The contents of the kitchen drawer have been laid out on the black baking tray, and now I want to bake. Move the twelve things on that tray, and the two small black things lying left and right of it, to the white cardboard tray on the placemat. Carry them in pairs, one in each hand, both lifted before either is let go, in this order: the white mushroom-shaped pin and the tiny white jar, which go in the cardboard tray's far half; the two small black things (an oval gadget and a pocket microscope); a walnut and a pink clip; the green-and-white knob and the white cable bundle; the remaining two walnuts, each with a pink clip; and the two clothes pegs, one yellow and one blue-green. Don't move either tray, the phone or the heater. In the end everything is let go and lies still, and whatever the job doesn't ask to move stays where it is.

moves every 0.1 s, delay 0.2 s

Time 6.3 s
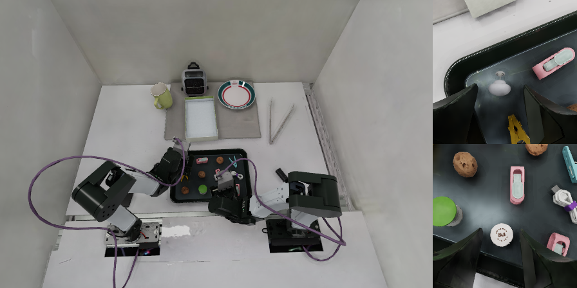C560 R508737330469549582593499536047 L471737364531552579593501463056

hold
hold
hold
hold
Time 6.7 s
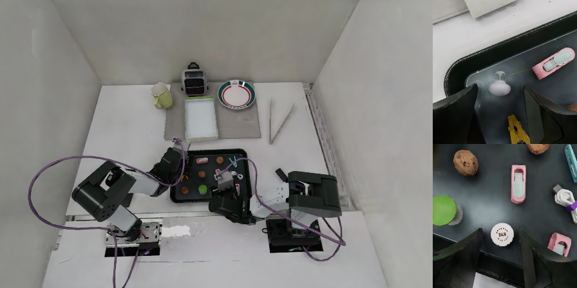C560 R508737330469550581593499537047 L471737364531552579593501463056

R500500500500501500464 L500500500500500500460
R500499500500501500464 L500500500500500500460
R500499500500501500474 L500500500500500500466
R500499500500501500484 L500500500500500500485
R500499500500500500484 L500500500500500500485
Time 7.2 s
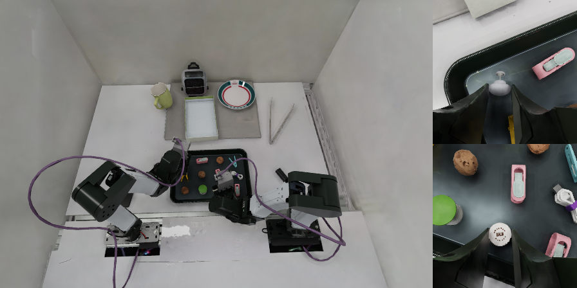C560 R508737330469550581593499537027 L471737364531552579593501463026

R500499500500500500484 L500500500500500500485
R500485500 L500485501
R500470501 L500471501
R502459508500503500490 L500460510500496500490
R499451516500505502490 L502456520500492499490
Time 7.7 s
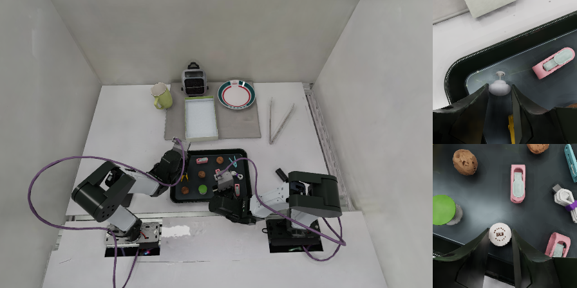C560 R509737330469550581593498537027 L471736364531552579593501463026

R503462527500507501490 L502469532499488500490
R508476533500507498490 L497486535496485502490
R510487535499506497490 L493498539495482503490
R506489536500505498490 L490502543495481503490
